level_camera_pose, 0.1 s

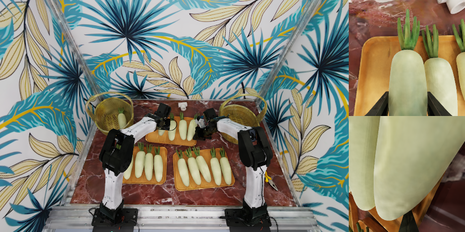R 128 867 509, -53 84 10, 85 51 15, 0. L -66 820 578, 6 84 54, 99 0 -11, 49. Camera 889, 0 79 62, 100 -1 0
R532717377447584510585551515000 L484705395506584554599500489049

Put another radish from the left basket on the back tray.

R535722373453588504588546511000 L484705395506584554599500489028
